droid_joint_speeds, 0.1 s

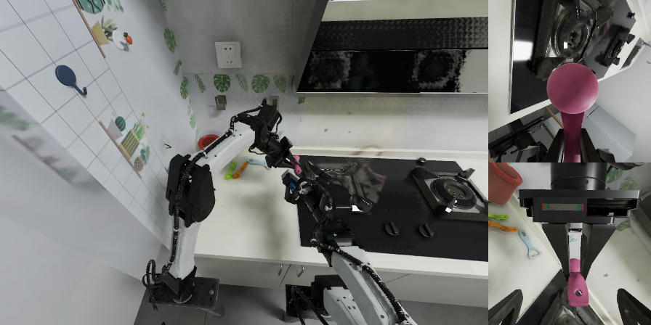R joints 6 48 19 21 -13 -49, 317 -141 207, 94 32 -14, 32 -61 72, 94. L joints -30 119 114 -58 45 -57, 364 -132 204, -7 -77 -64, 31 -62 72, 15. Camera -84 -16 718, 65 9 -75, 8 -100 -4

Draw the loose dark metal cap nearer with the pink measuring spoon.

[0.00, -0.01, 0.00, -0.01, 0.00, 0.00, 0.00, 0.00, 0.00, 0.00, 0.00, 0.00, 0.00, 1.00]
